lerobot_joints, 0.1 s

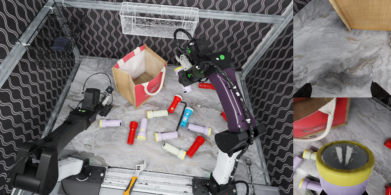R joints 26 114 136 -86 1 -6, 396 -112 295, 40 19 -90, 52 -85 5, 36. L joints -7 71 35 -8 -6 28, 342 281 115, 72 2 -69, -36 -84 -40, 79. Camera -85 20 884, 53 4 -85, 11 -99 2
{"right_j1.pos": 26.3, "right_j2.pos": 113.9, "right_j3.pos": 136.0, "right_j4.pos": -85.5, "right_j5.pos": 0.5, "right_j6.pos": -6.0, "right_grip.pos": 38, "left_j1.pos": -7.1, "left_j2.pos": 70.8, "left_j3.pos": 35.3, "left_j4.pos": -8.1, "left_j5.pos": -5.9, "left_j6.pos": 27.6, "left_grip.pos": 85}

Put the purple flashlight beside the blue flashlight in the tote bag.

{"right_j1.pos": 29.8, "right_j2.pos": 117.6, "right_j3.pos": 143.2, "right_j4.pos": -83.0, "right_j5.pos": 0.6, "right_j6.pos": -4.5, "right_grip.pos": 13, "left_j1.pos": -8.5, "left_j2.pos": 72.0, "left_j3.pos": 41.4, "left_j4.pos": -22.8, "left_j5.pos": -4.2, "left_j6.pos": 35.5, "left_grip.pos": 79}
